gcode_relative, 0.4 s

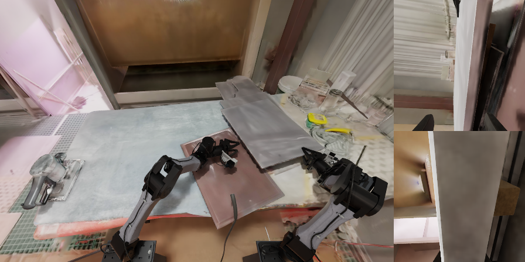R 432 -537 96, 94 31 -12, -11 -5 -99, 23. L 445 -175 115, 25 -97 -7, -16 3 -99, 53. Camera -54 19 825, 66 2 -75, 1 -100 -2

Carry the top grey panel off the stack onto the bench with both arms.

T1 G91 G1 X-4.3 Y6.3 Z-6.7 A0.3 B1.4 C-0.4 S0.0
T2 G91 G1 X-0.1 Y-2.2 Z-0.8 A-0.1 B-0.1 C0.2 S53.4
